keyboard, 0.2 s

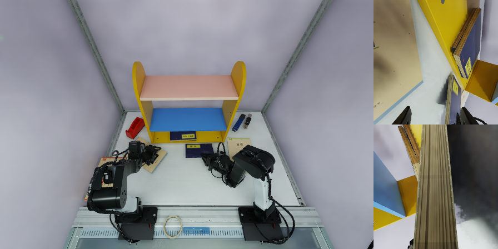R 107 846 449, -65 29 70, 2 93 -36, 10. L -171 818 456, 52 59 62, 35 -81 47, 49. Camera 894, 1 77 64, 100 -1 0

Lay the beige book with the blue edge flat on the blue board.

R> r6 s6 i1 x10 L> a28 w11 q1
